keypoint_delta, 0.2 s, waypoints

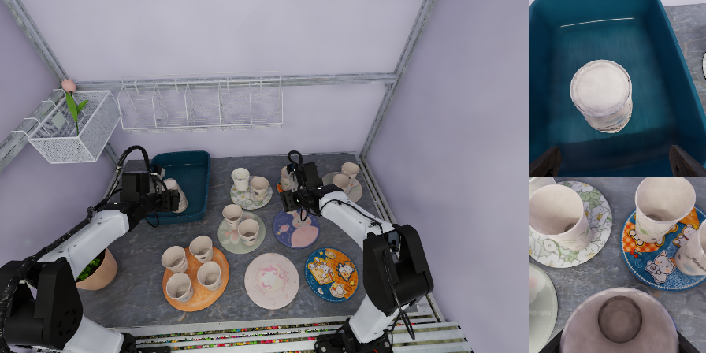R 98 694 502, -22 80 56, 94 2 35, 70. L -340 673 492, 4 69 72, 100 -3 -3, 84. Camera 818, 0 76 66, 100 0 0

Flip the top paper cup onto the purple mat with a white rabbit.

R502511495512506499502504492 L495493509490492511498488507
